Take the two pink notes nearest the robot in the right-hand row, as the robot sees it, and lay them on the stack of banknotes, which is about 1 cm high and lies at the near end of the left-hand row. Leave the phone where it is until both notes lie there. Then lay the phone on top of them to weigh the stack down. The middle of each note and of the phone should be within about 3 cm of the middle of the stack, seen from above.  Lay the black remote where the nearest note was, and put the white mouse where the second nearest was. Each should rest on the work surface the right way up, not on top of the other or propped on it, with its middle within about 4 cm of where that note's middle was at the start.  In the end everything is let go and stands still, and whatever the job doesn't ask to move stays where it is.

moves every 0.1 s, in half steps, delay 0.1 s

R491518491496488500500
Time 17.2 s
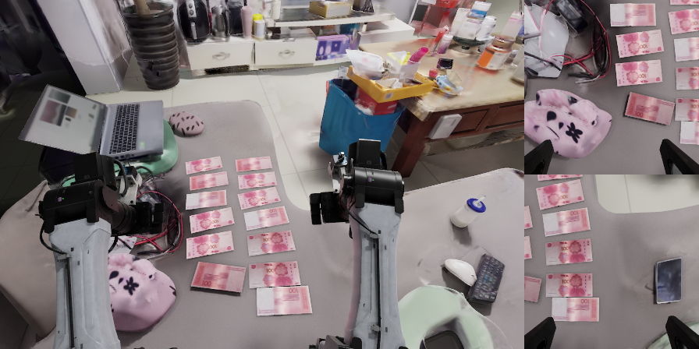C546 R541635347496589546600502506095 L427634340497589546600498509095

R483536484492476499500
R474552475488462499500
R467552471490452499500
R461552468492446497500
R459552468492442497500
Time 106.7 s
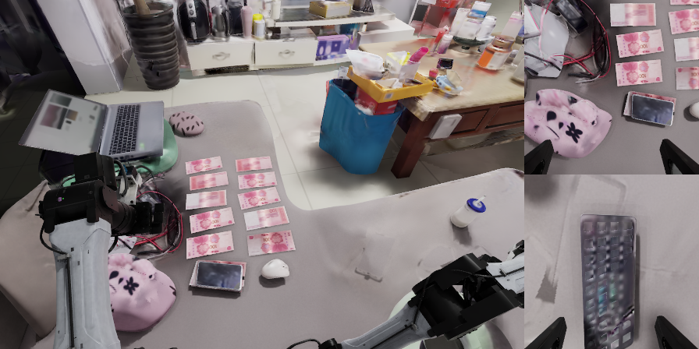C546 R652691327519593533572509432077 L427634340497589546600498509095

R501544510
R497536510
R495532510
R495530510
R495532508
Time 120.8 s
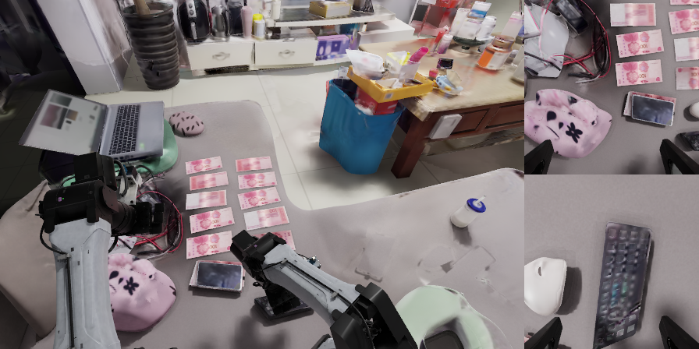C546 R512683321524596514539503408087 L427634340497589546600498509095

R521416486485450507508
R517426486485452507500
R510456485485464505500
R503480486488478503500
R499496488492486503500
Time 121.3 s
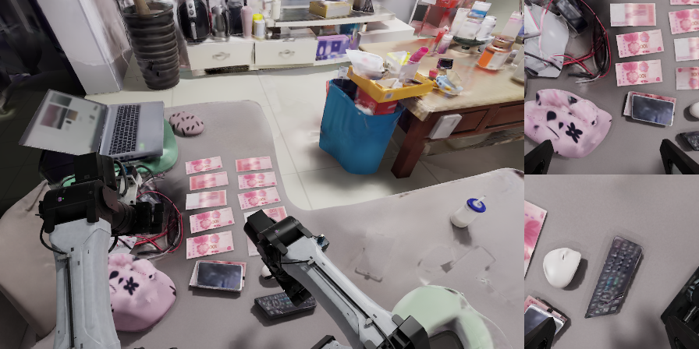C546 R515670320519597513559500419094 L427634340497589546600498509095

R495496493495492506500
R492496497497496506500
R494496499499498506500
R494496499
R496496502
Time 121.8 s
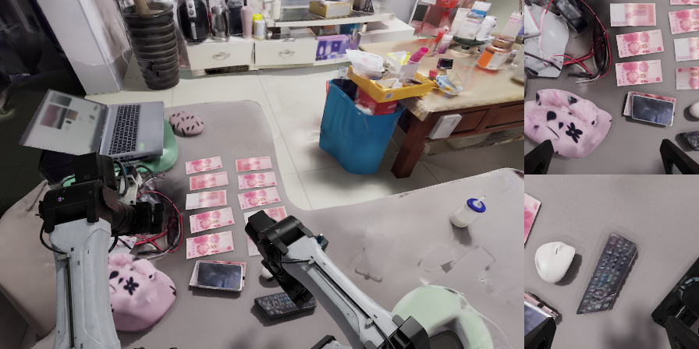C546 R515670319518598511561498421094 L427634340497589546600498509095

R496496502
R498498502
hold
hold
hold
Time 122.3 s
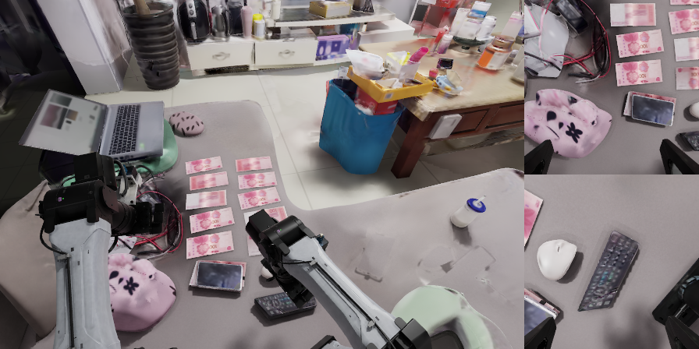C546 R515670319516598512561499421094 L427634340497589546600498509095

hold
hold
hold
hold
hold
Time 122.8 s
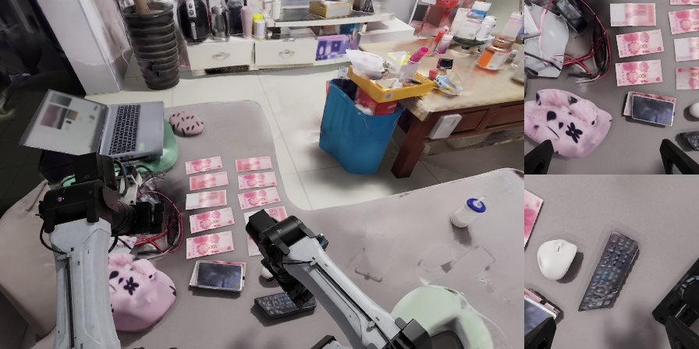C546 R515670319516598512561499421094 L427634340497589546600498509095

hold
hold
hold
hold
hold
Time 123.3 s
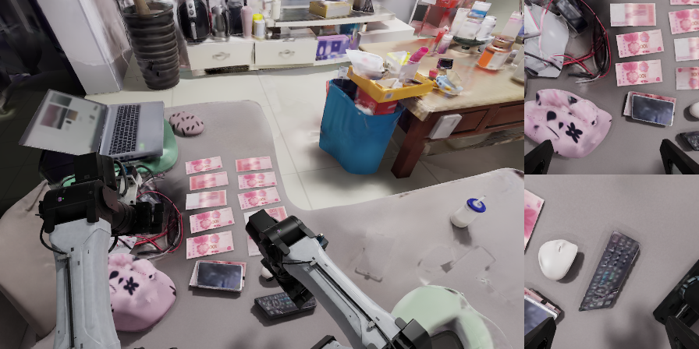C546 R515670319516598512561500421094 L427634340497589546600498509095

done
